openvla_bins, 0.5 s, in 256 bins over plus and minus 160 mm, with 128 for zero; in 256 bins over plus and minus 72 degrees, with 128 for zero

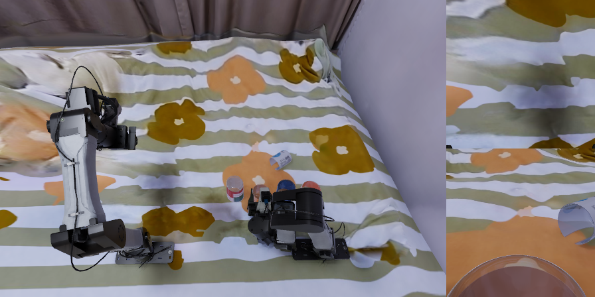R 144 167 914, -2 -78 63, 100 -2 0, 58. L -322 -23 736, 0 12 99, 100 -1 0, 92. Camera 899, 0 -55 -83

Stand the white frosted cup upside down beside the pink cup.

128 128 128 128 128 128 225 128 128 128 128 128 128 255
